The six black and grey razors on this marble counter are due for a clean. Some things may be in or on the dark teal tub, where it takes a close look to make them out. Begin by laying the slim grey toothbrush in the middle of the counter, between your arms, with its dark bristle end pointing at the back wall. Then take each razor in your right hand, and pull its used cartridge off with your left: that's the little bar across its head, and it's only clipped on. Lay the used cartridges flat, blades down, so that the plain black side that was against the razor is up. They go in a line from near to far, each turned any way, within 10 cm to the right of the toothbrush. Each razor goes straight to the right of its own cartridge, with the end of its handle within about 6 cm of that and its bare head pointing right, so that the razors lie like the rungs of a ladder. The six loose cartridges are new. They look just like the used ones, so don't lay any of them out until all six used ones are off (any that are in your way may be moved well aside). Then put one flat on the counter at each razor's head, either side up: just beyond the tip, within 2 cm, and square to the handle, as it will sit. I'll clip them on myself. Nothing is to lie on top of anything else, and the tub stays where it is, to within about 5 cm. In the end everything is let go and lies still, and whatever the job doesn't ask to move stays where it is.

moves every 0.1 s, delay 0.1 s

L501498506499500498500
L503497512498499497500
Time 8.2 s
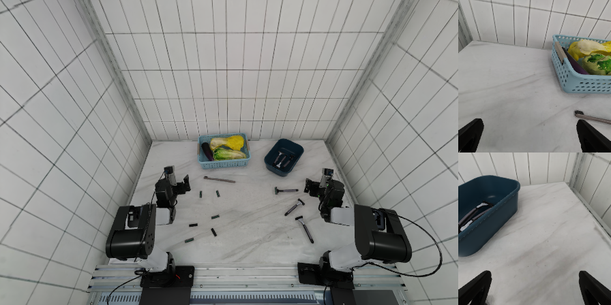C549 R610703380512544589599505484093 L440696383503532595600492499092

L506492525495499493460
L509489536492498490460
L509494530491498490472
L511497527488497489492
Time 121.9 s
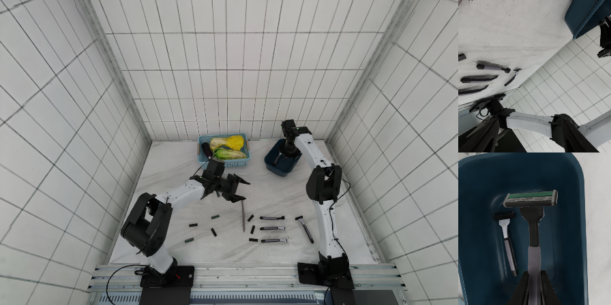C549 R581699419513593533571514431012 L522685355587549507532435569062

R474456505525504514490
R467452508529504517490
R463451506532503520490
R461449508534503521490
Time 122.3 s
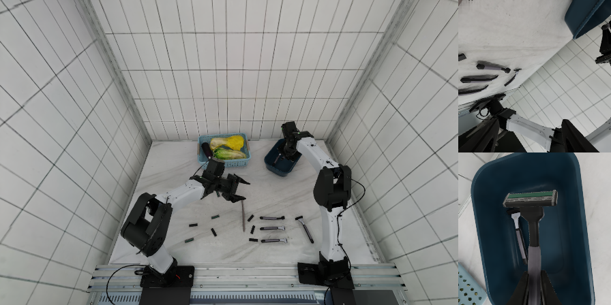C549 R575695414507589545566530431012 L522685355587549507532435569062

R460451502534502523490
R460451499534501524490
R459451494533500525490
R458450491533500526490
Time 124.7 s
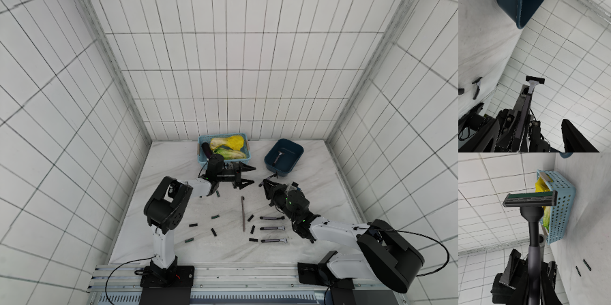C549 R539678364451513586491598480012 L534678373599511510506410542062

R497468492510497512490 L519486501509504490500
R497471492510497510490 L516489500507504492500
R497473492509497508490 L513489500505503493500
R496474493509497507490 L510489499504503494500
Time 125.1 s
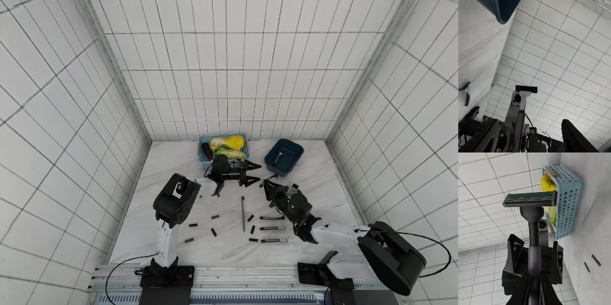C549 R539676363450509586485597482012 L539676374600504507501407536062

R496474494508497506490 L509492498504503495500
R497475495508497506490 L510495497503503495500
R497477496508498505490 L511496497503503495500
R497478496507498505490 L510497497502502496500
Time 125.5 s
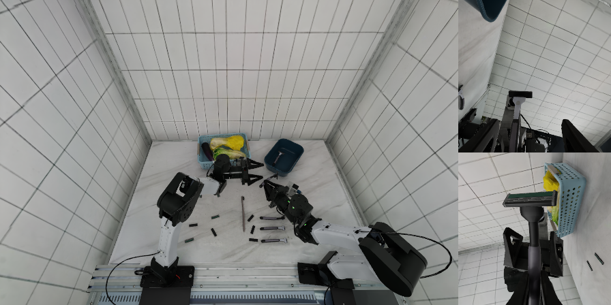C549 R539675362450507586484597483012 L541675375600500506498406533062

R497478496507498505490 L507496497502502497500
R498481497506498504490 L504495497502501498500
R498486497505498503490 L502495498
R498493498503498501490 L502497498
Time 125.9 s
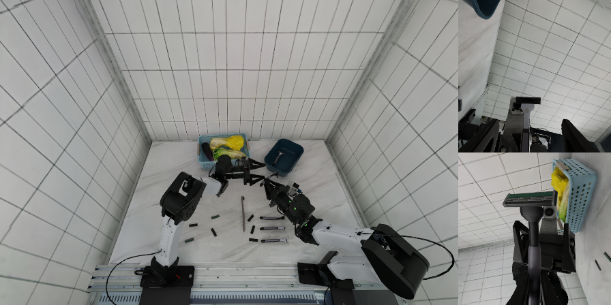C549 R539670361449500586480597488012 L543675375600498505497405532062

R498498499 L502498498
L502497498
R499502499 L501498498
R499502500 L501499498
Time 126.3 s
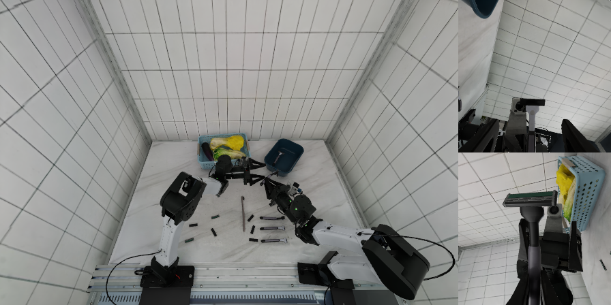C549 R539669361448499586479597489012 L543674374600497504496405531062

hold
hold
hold
hold
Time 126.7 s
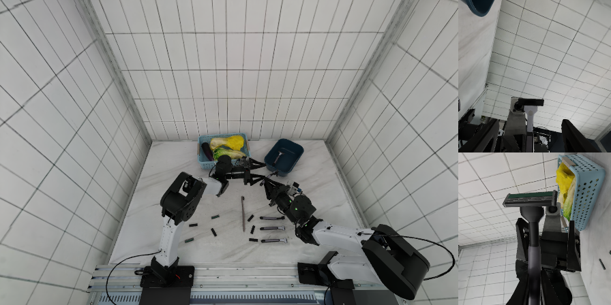C549 R538669361448499585480597489012 L543674374600497504496405531062

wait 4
L504501499500502500500
L509500498501504499500
L517498495502508498500
L522494493504510498500
L520492493504510498500
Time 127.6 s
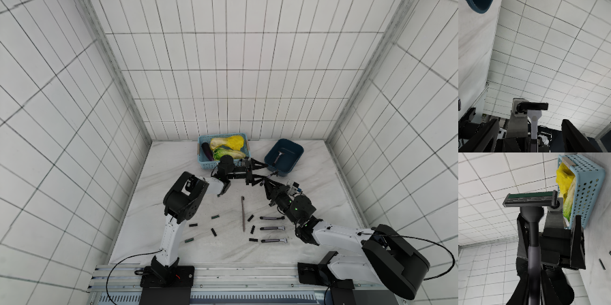C549 R538669361448499585480597489012 L547675374600496500496405531062

L517493493504509498500
L513496495503507499500
L511499496502506499500
L510498496502505499500
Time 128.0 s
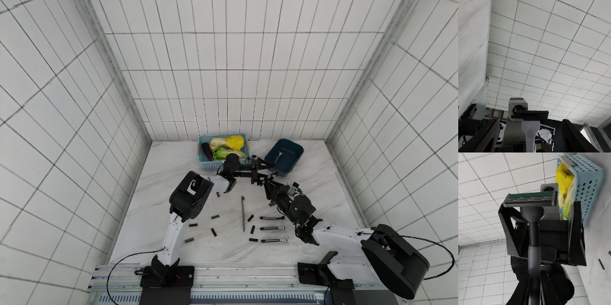C549 R538669361448499585480597489012 L553673372599494490497404527062

L509497496502504499500
L507497497502503500500
L507496498502503499500
L507497499502503499500
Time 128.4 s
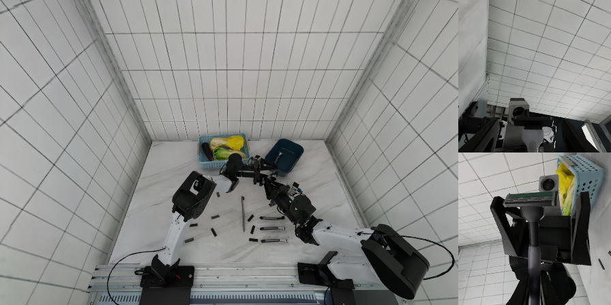C549 R538669361448499585480597489012 L555673370599493487497403526062

L506499499
L503500499
L501498499
L500497501
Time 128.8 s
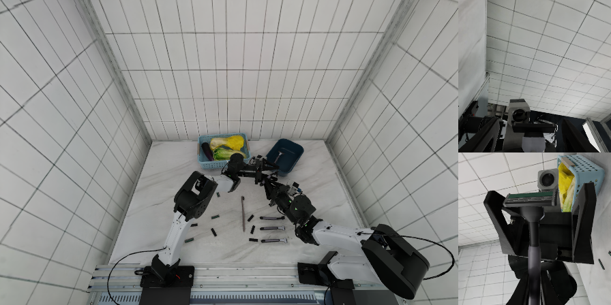C549 R538669361448499585480597489012 L557673370599493485497403525062

L500498501
L500497501
L500498501
L500498501
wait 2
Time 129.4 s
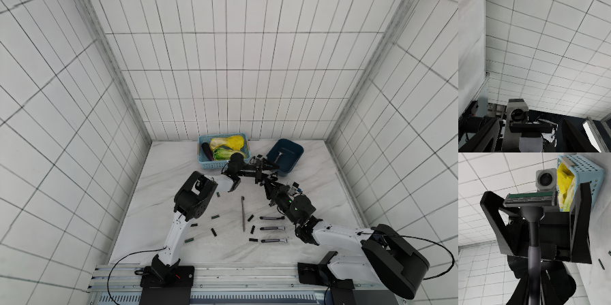C549 R538669361448499585480597489012 L557672370599493485497403524062

hold
L500500501500499500460
L500501501500499500460
L500500501500500500460
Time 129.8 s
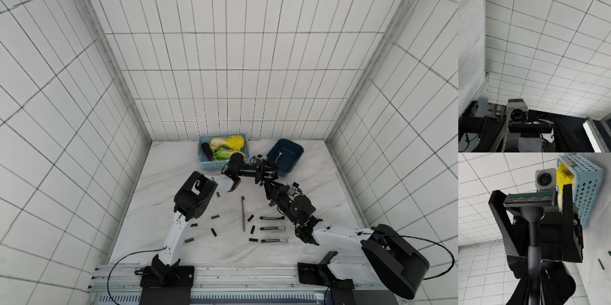C549 R538670361448499585480597489012 L557672370599493485497403524038

L500500500500500500463
L500500500500500500463
L500500501500500500463
L503501503
L506501506
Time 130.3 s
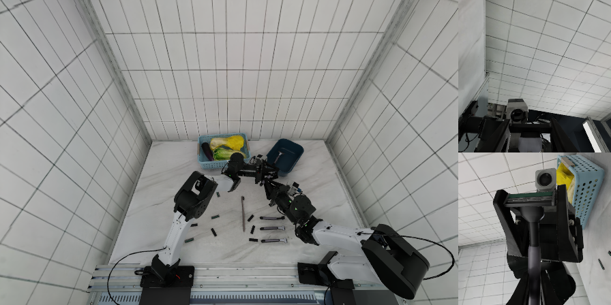C549 R538670361448499585480597489012 L557672370599493484497403524038

L513502512
L519504518
R497500498 L523505524499497501490
R492500495500496501490 L523506528499495501490
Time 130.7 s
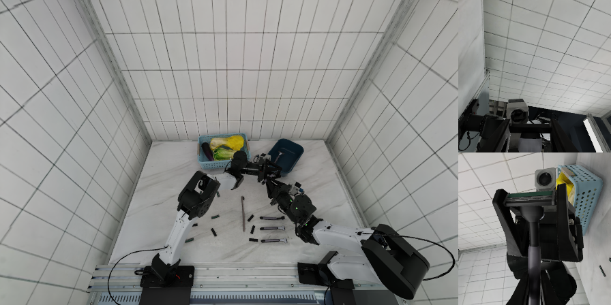C549 R542670363454499589480598490012 L561672371597493478498403524038

R486499491500492501490 L521507529499492501490
R482499489500490501490 L514508528498490501490
R493499495500496501490 L510509520498494501490
L509507515499496501490
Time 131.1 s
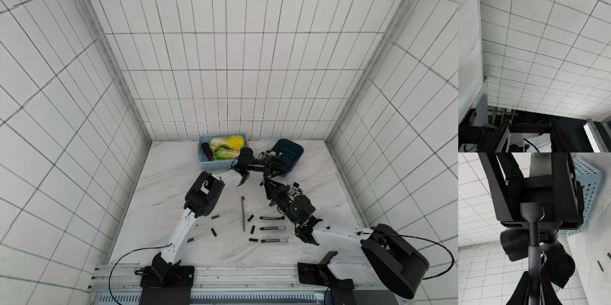C549 R538670361448500585481598489012 L568674377598493482497403524038

L510505513
R502499501 L508505511
R502499501 L507505510
R502499501 L505505507
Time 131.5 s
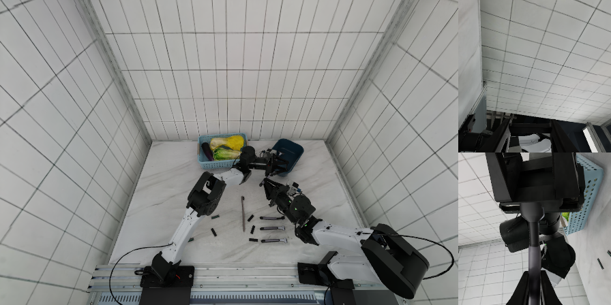C549 R538670361448500585481597489012 L570674381598492483496403524038

R502499501 L505506507
L506506507
L506505506
L505505504
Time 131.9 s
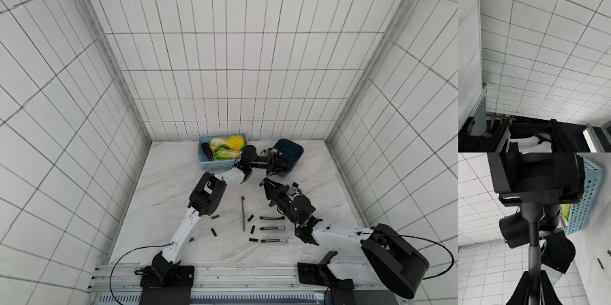C549 R538670361448500585481597489012 L572674383598492484496403524038

L503504502
L503503501
L502503501
L502503501
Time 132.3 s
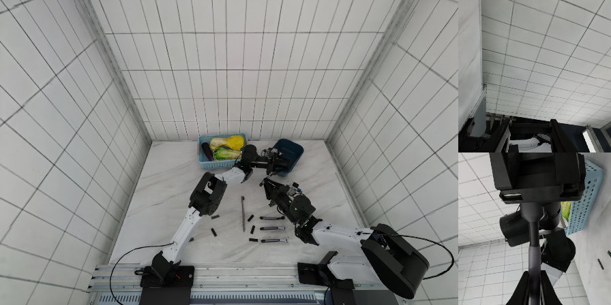C549 R538670361448500585481597489012 L572675383598493484497403525038

L502503500
L502503500
hold
hold
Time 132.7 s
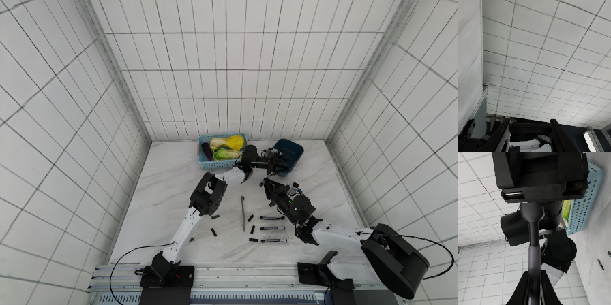C549 R538670361448500586481597489012 L572676384599493485497403525038

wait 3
R501502500498500499490
R502504501497500497490
R506512501492501494490 L501501501500499501490
R508518501488502490490 L503502501500497502490
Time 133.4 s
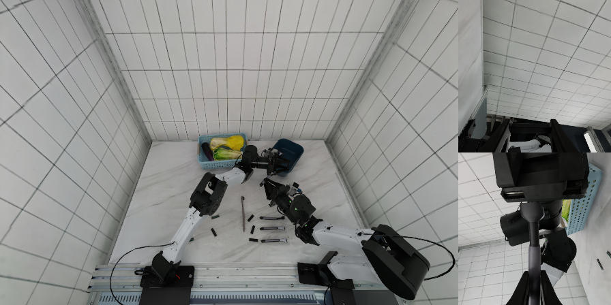C549 R539670361448502586482597487012 L572676384599493485497403525038

R514526500483502486490 L507507503501493506490
R518532500479503483490 L509510503502489509490
R523539496476503481490 L509516501505486514490
R525545491474503479490 L507517499507485517490
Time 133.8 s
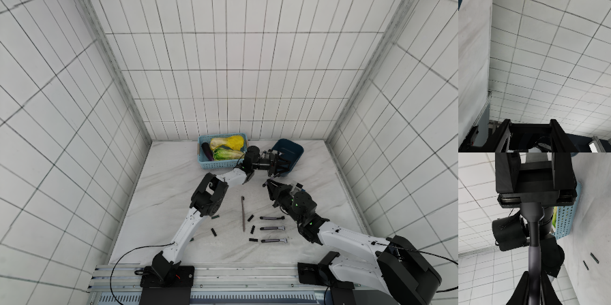C549 R543674361452516586489597477012 L575681385600500491502403524038

R528547487473502478490 L501514497510485520490
R530546484472502478490 L496510497512487521490
R532544482471501479490 L490512494513489523490
R533542480471501480490 L486515492513491524490
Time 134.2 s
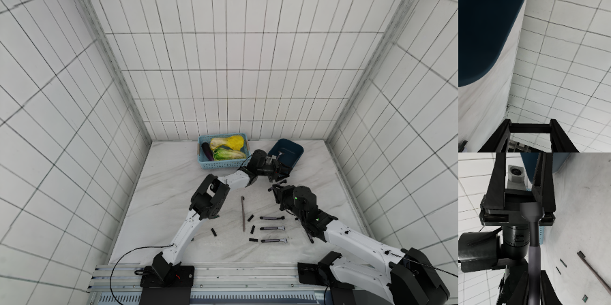C549 R551683360461542582504590456012 L577691383598520505519404519038

R534540478470500482490 L482520489512493526490
R534538477470500483490 L479521486512495527490
R533537477469500485490 L475520483511498527490
R532537476468499487490 L472518482511500527490
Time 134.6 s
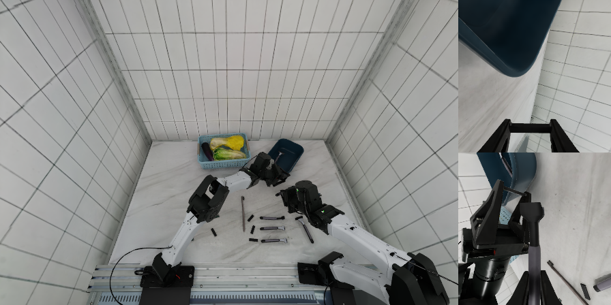C549 R562693357474568568515573433012 L573701380588546515545411510038

R532536476467499489490 L469515480511501526490
R531533476466499492490 L467514479511503526490
R529530477466499495490 L464512477510505527490
R527528477466500498490 L463510477510506527490
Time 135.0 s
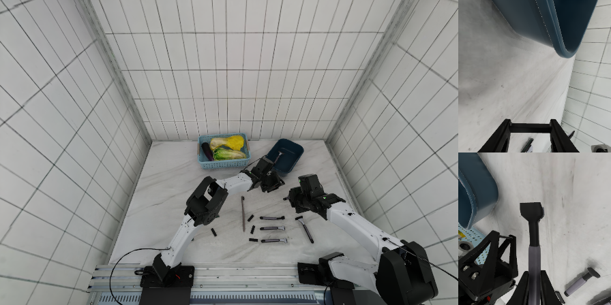C549 R573701355483586547517550415012 L566709374573566518566425501038

R523525476469500500490 L460509476509507527490
R520522476471499502490 L458508475509508526490
R513516476476499503490 L456506475508510526490
R509512479480499503490 L455505474507510526490
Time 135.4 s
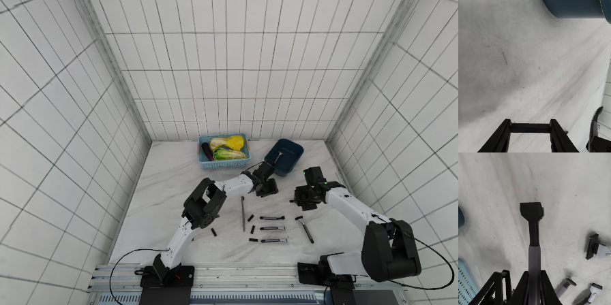C549 R581707353484595527513529405012 L556714367556581518583445489038

R503507480486498503490 L454502474507511526490
R501505482489498502490 L452501473506512526490
R500504483491498502490 L451499474505513526490
R500504485492499501490 L451497475504513526490
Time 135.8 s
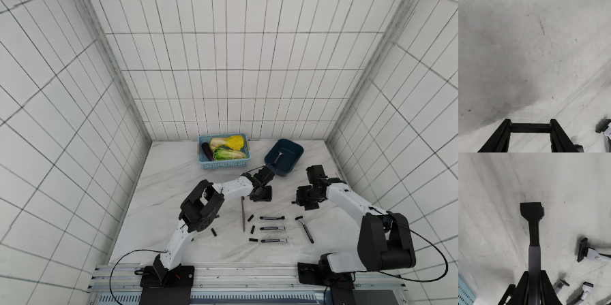C549 R581708352482596522514525404012 L545717361538591517591467476038

R500503486492499501490 L461495481503510519490
R500503486492499501490 L463495481502509518490
R500503488493499501490 L465495482501509516490
R500503491495500500490 L467494483501508515490
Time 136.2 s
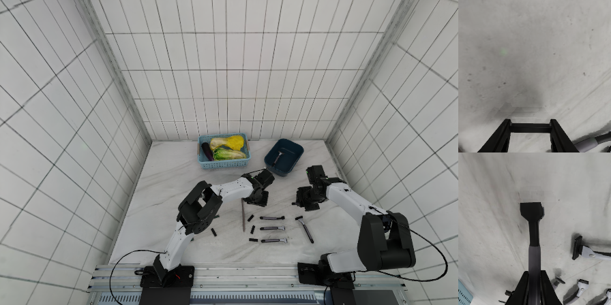C549 R581709350481596518514521403012 L537718357523596517592484465038

R500502494496500500490 L470496484500507514490
R500501497 L474496486500505512490
L477497487500504510490
L480497489499503508490
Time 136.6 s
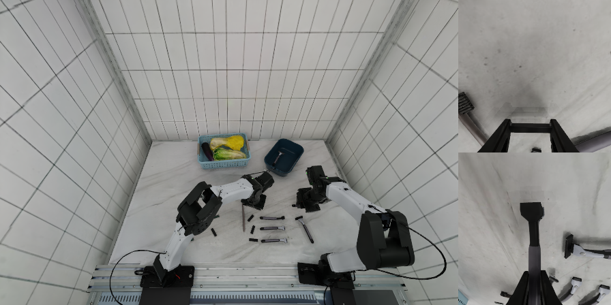C549 R581709349481597514515517403012 L532719354514598516591494459038

L483498491499502507490
L485500492499501506490
L487502493498500505490
L488502493498500505490
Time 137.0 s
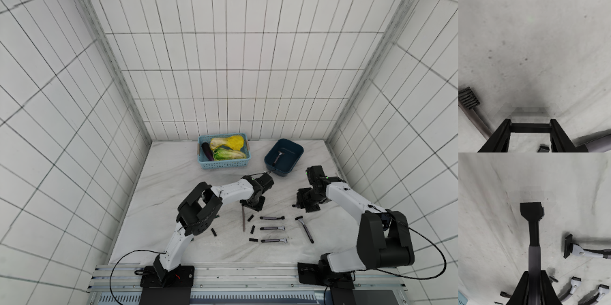C549 R581709349481597514515517403012 L531720354511598516590497457038

L488503492498500505490
L489505493497500505490
L489505493497499504490
L489505493497499504490
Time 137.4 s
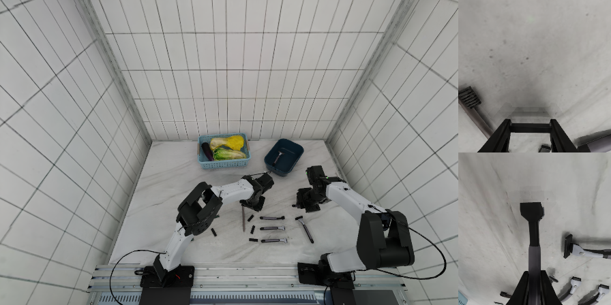C549 R581709349481597514515517403012 L530720353510598516590498457038

L490504493498499504490
L490504493498499504490
L490504493498499504490
L490504493498499504490
L490504493498499504490
L492503494498499503490
L494502496
L497500498
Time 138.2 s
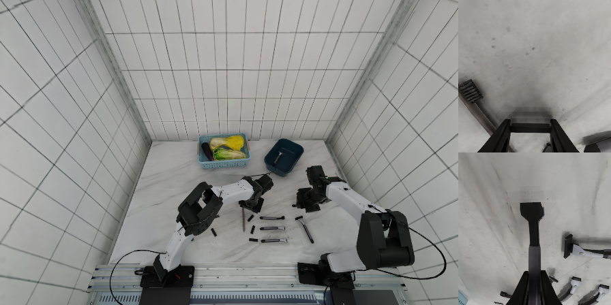C549 R581709349481597514515517403012 L528721352507599514590500457038

hold
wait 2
L500499500500500500514
L500499500500500500511
L500499500500500500510
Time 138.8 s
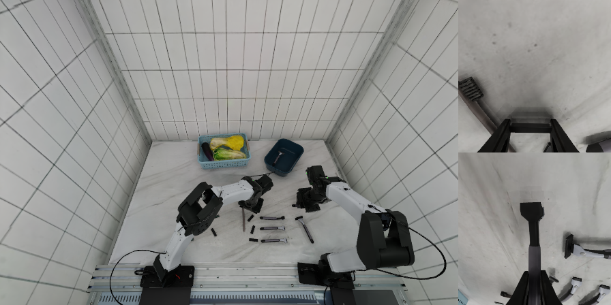C549 R581709349481597515515518403012 L528721352506599514590500457048

hold
hold
hold
R497499501498500500490 L501496500
R493499503496501500490 L501493500501500498500
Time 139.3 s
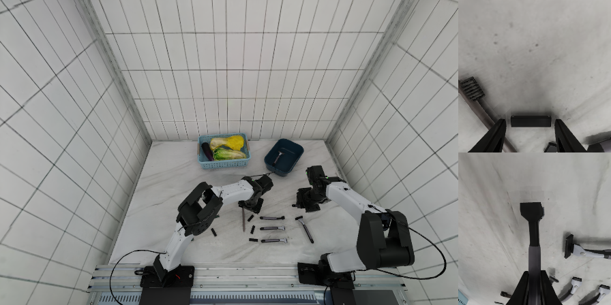C549 R581709349481597515515518403012 L528721352506599514590500457048

R484498505491501500490 L498486498500500497500
R477499504486502500490 L496478496500499495500
R468500502481503498490 L490469493496498492514
R464502500477505496490 L486461491494497489514
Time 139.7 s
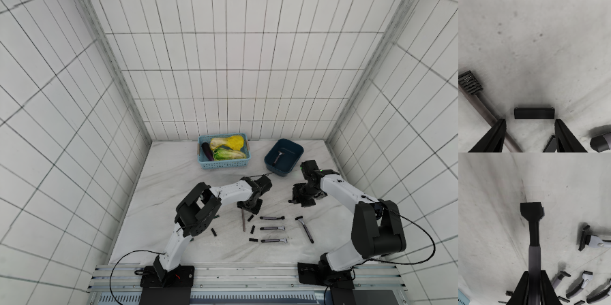C549 R576708354481598509514512402012 L526720350507599513590500457051

R462504494475507494490 L481459487490496488509
R464505489474508492490 L476462484486495487500
R477505483478507492490 L483473484487496490500
R477506479478507490490 L484477481487497490500
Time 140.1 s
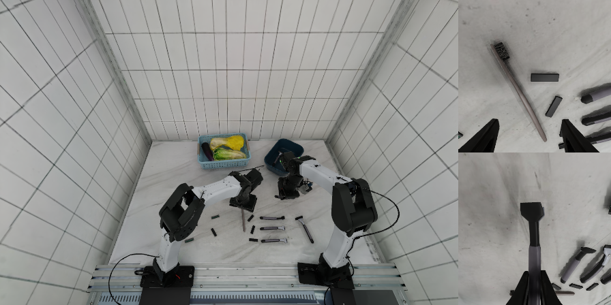C549 R561710359484598490512492401012 L518708346517599504592486464062

R475506477477507488490 L487478480487497490500
R480505479480506489490 L490481483490498491500
R482508477481505489490 L494481489493499492500
R488507474482505488490 L498485492495499493500
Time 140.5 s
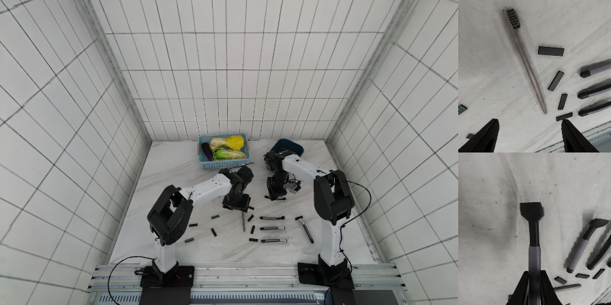C549 R551712358491597477508478403012 L513703341522597495592477469062

R489507477483505488490 L498488493495500494500
R492509478484504488490 L499490496497500495500
R496508477485503489490 L501491499499500495500
R500507478486502490490 L502492500500500496500
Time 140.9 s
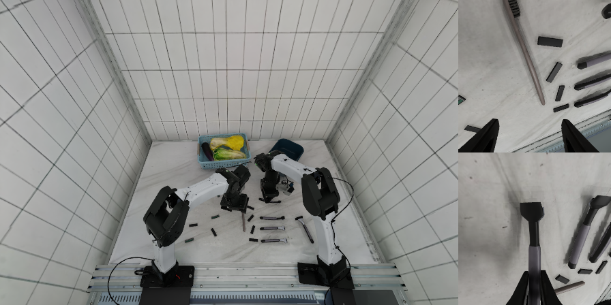C549 R545716356496595468503468405012 L512702339524597491592474471062

R503505480488502491490 L503492501500500496500
R505505481489501492490 L503492502500500496500
R506505482490501493490 L503492502500500496500
R507506483490501493490 L503492502501500497500
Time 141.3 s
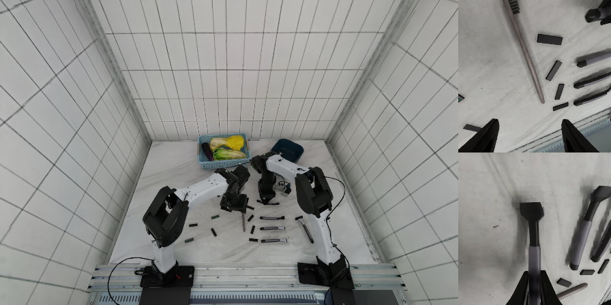C549 R545718356499594465501465406012 L512702339525596491592473471062

R507506483490501494490 L502494502
R507505484491500494490 L502496502
R507502483491500494490 L502498502
R507502484492500495490 L502499502
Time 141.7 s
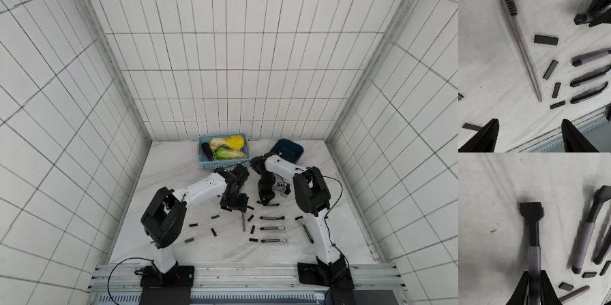C549 R545720355500593463500463407012 L512701339527596491591471472062

R507502484492500495490 L501499502
R507502484492500495490 L501499502
R507502484492500495490 L501499502
R506501485493500495490 L501499502
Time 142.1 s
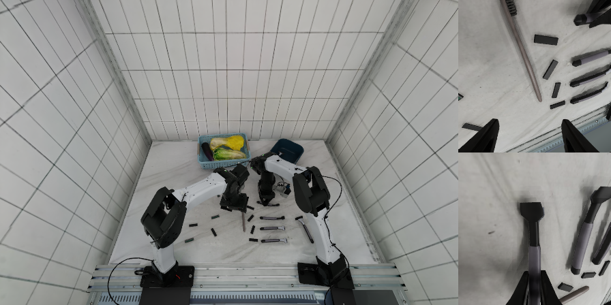C549 R545720354501592460499460408012 L513701339527596491591471471062

R504501489495500497490 L501499502
R503500493497500498490
R503500495
R503500495
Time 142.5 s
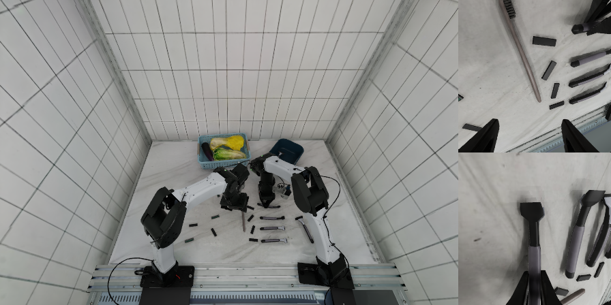C549 R546720352503591458499458409012 L513700339528596491591471471062

R502500496
R502500497
hold
hold
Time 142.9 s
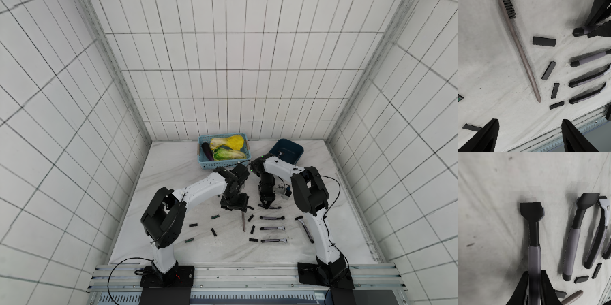C549 R546720351504590456498456410012 L513700339528596491591471471062

hold
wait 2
R499499501501500500514
R499499501501500500511
R499499501501500500509
